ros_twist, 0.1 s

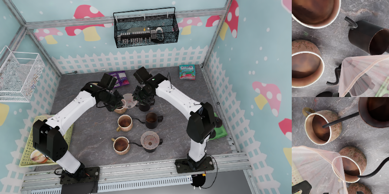R 325 -25 197, 18 42 -89, -36 -81 -46, 30. L 320 64 179, 21 -39 -90, 48 -76 44, 6. Camera -137 -48 933, 55 -3 -84, -8 -100 -2

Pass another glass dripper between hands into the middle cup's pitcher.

right_twist: {linear: {x: 0.007, y: 0.011, z: -0.022}, angular: {x: 0.00, y: 0.00, z: 0.00}}
right_gripper: {position: 0.030}
left_twist: {linear: {x: 0.000, y: 0.000, z: 0.000}, angular: {x: 0.00, y: 0.00, z: 0.00}}
left_gripper: {position: 0.000}
